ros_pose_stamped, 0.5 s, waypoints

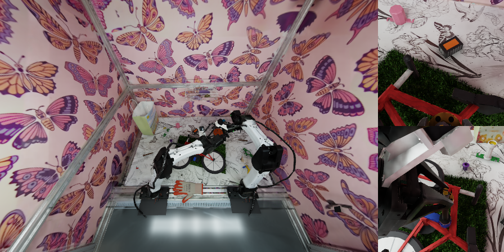R 331 -124 260, -1 88 -48, 100 1 1, 93. L 326 -26 201, 79 18 -59, 23 -97 0, 28. Camera -116 49 883, 64 1 -77, 0 -100 -2
right_pose: {position: {x: 0.3315, y: -0.1240, z: 0.2603}, orientation: {x: -0.602, y: -0.613, z: -0.361, w: 0.362}}
right_gripper: {position: 0.0932}
left_pose: {position: {x: 0.3265, y: -0.0258, z: 0.2006}, orientation: {x: -0.886, y: -0.102, z: -0.450, w: 0.050}}
left_gripper: {position: 0.0278}

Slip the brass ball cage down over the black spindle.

right_pose: {position: {x: 0.3316, y: -0.1241, z: 0.2604}, orientation: {x: -0.603, y: -0.611, z: -0.363, w: 0.363}}
left_pose: {position: {x: 0.3270, y: -0.0263, z: 0.1806}, orientation: {x: -0.886, y: -0.104, z: -0.450, w: 0.048}}
left_gripper: {position: 0.0000}
